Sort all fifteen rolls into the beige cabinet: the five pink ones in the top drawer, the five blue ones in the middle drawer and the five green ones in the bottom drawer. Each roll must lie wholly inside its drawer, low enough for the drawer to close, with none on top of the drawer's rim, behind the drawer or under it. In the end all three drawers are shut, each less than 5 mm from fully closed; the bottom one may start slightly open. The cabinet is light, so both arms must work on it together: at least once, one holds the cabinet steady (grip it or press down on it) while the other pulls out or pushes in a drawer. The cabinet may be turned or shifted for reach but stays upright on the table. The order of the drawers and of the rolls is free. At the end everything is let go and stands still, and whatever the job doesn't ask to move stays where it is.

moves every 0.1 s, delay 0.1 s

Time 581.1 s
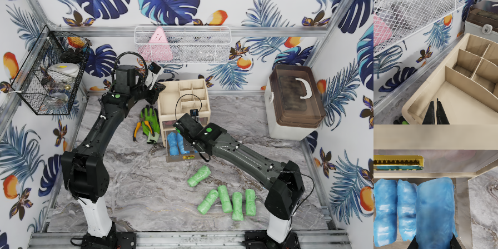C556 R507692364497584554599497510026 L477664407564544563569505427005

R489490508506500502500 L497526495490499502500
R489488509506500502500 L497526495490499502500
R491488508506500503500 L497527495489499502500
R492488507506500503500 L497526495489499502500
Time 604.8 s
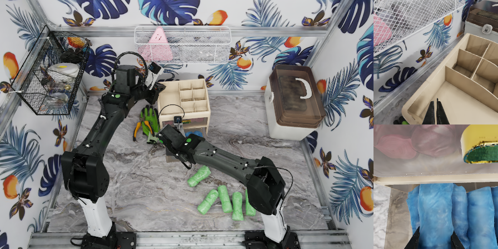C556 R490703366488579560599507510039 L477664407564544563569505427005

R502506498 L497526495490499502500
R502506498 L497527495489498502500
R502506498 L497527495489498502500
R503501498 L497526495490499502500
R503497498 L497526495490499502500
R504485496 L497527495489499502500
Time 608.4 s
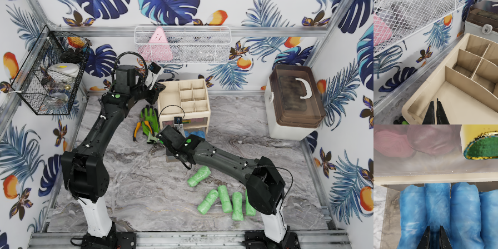C556 R490704366489579560599507510012 L477664407564544563569505427005

R500508498 L497527495489498502500
R501502497 L497526495489499502500
R501497497 L497526495490499502500
R503482495 L497526495490499502500
R504468494 L497526495490499502500
R504458493 L497526495489499502500
R505455493 L497526495489499502500
R509464486503500499540 L497526495490499502500
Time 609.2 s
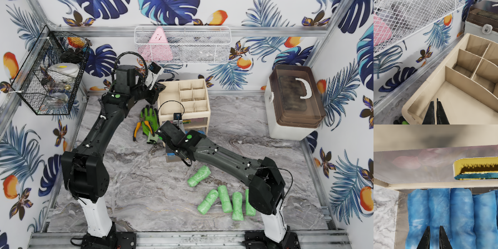C556 R490695366489579560599507510012 L477664407564544563569505427005

R513473480507501499540 L497526495490499502500
R518479468514501498540 L497526495490499502500
R520481462521502499530 L497527495489499502500
R519485463526503501520 L497526495490499502500
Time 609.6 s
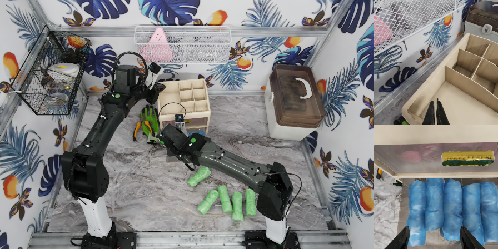C556 R494693359490577563599502512068 L477664407564544563569505427005

R517488469529505504506 L497526495490498502500
R512487484524506506500 L497527495490498502500
R509493492523507507500 L497527495489499502500
R506496496521506507500 L497526495489499502500
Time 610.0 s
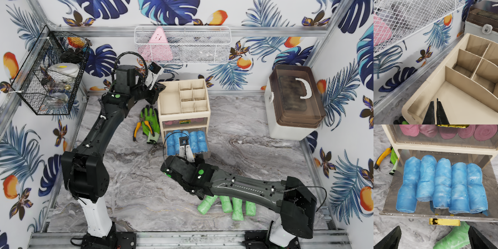C556 R498695346490561578599497515081 L477664407564544563569505427005

R509502494519505506500 L497526495490499502500
R506498494517504505500 L497526495490499502500
R503493498515504506500 L497526495489499502500
R503491501514504506500 L497526495489499502500
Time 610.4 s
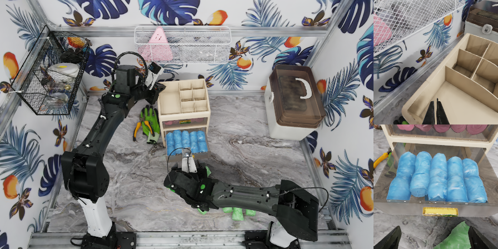C556 R501701343492552585599495513081 L477664407564544563569505427005

R503493501512503505500 L497526495490499502500
R504495500510502503500 L497526495490499502500
R503496500509502502500 L497526495490499502500
R503496500508502502500 L497526495489499502500
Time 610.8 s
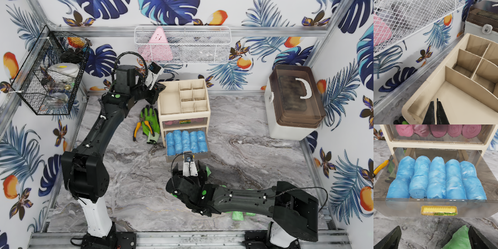C556 R501702343491544589599497511081 L477664407564544563569505427005

R503499500507502501500 L497526495489499502500
R503502501506502500500 L497527495490499502500
R503502501505502500500 L497526495490498502500
R503502500504501499500 L497526495490498502500
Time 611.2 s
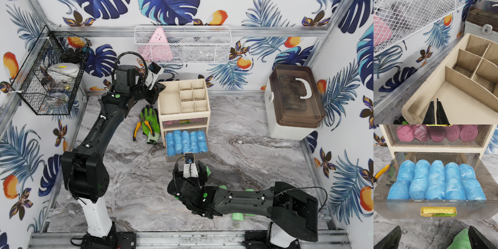C556 R501703343491540591599499511081 L477664407564544563569505427005

R503501500503501499500 L497527495489499502500
R503500499503501499500 L497527495489499502500
R503500499502502499500 L497526495490499502500
R504501499502502498500 L497526495490499502500
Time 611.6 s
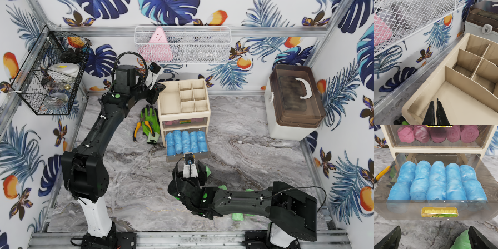C556 R501703343490539592599499511081 L477664407564544563569505427005

R504501499502502498500 L497526495490499502500
R504502499 L497527495489499502500
R503502499 L497526495489499502500
R503502499 L497526495490499502500
R503501499 L497526495490499502500
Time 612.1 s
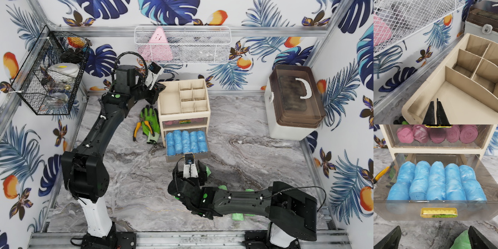C556 R501703343491538592599499511081 L477664407564544563569505427005

R503500499 L497527495489499502500
R503500499 L497526495490499502500
R503500499 L497526495490499502500
R503500499 L497527495490498502500
R503500499 L497526495490498502500
R503501499 L497526495489499502500
R502501499 L496527495489499502500
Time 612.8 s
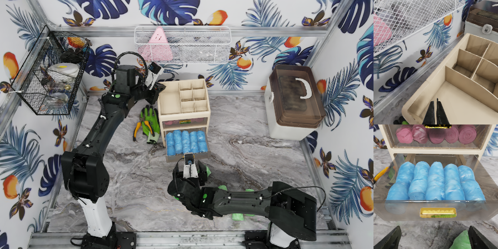C556 R502702343492537592600498510081 L477664407564544563569505427005

R502502499 L497526495490499502500
R501502499 L497526495490499502500
R501502499 L497526495490499502500
R501502499 L497526495489499502500
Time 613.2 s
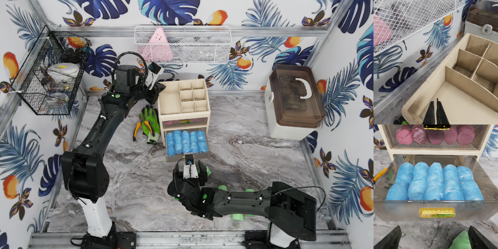C556 R502702343492537593600498509081 L477664407564544563569505427005

R501502499 L497526495490499502500
R501502499 L497526495490499502500
R501502499 L497527495489499502500
R501502499 L497526495489499502500
R501502506 L497526495490498502500
R500502512 L497526495490498502500
R499501522 L497527495489499502500
R498500529499499501500 L497527495489499502500
R495498538499498502500 L497526495489499502500
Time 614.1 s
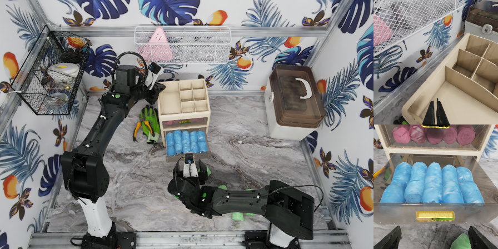C556 R503704347495537593600495507081 L477664407564544563569505427005

R489495543499496503500 L497527495490499502500
R486492535500496504500 L497526495490499502500
R485490537500496504500 L497527495489499502500
R485490540501496504500 L497527495489499502500
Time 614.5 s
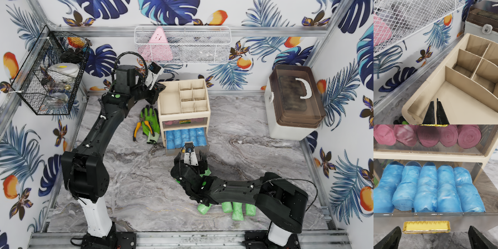C556 R503706358495538592600494508081 L477664407564544563569505427005

R486490536501496504500 L497527495489499502500
R487490540501496505500 L497526495490498502500
R487490542501496504500 L497526495490498502500
R487490534501496505500 L497527495489499502500
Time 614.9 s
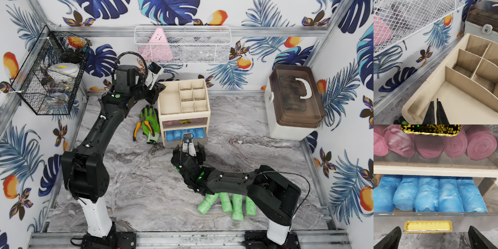C556 R502706367495539592599494508081 L477664407564544563569505427005

R488490532501497505500 L497526495489499502500
R489490528501496504500 L497526495490499502500
R488490529501497504500 L497526495490499502500
R490490529501497504500 L497526495489499502500
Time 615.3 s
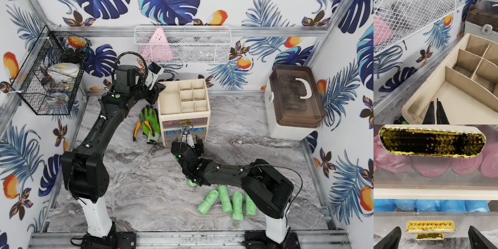C556 R500706376495539592599494508081 L477664407564544563569505427005

R491490524501497504500 L497527495489499502500
R492490520501497504500 L497526495490499502500
R493490517501497505500 L497526495490499502500
R495490516502498505500 L497526495490499502500
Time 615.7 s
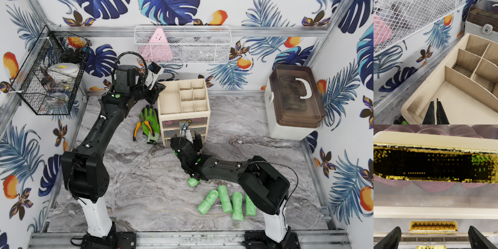C556 R498706380494540592599493510081 L477664407564544563569505427005

R497489516502499505500 L497526495490499502500
R497489515502500505500 L497527495490499502500
R498489509502500506500 L497526495490499502500
R499489503502500506500 L497526495490498502500
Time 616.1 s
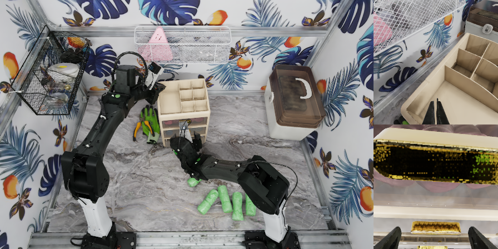C556 R498707380493540591599493511081 L477664407564544563569505428005

R500491493502500506500 L497526495490499502500
R501494484502500506500 L497526495490499502500
R503505477500500505500 L497526495489499502500
R501506475500500507500 L497526495490499502500
R499500482502501508500 L497526495490499502500
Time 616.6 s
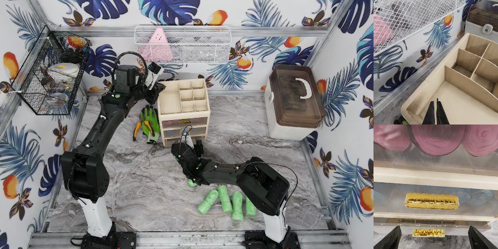C556 R500714373494543590599490512081 L477664407564544563569505428005

R499499488503502509500 L497526495490499502500
R498498493504502509500 L497526495490499502500
R498500494503501509500 L497526495490499502500
R498503494502501507500 L497526495490499502500
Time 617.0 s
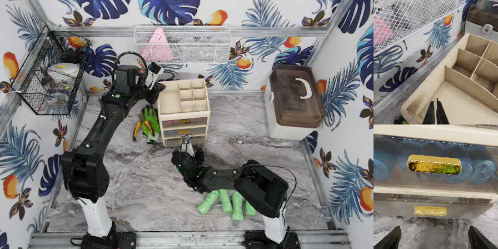C556 R501718369493543590599492511081 L477664407564544563569505428005

R497504495502501506500 L497526495490499502500
R497505496501501505500 L497527495490499502500
R497504498501501505500 L497527495490499502500
R498505499501501504500 L497527495489499502500
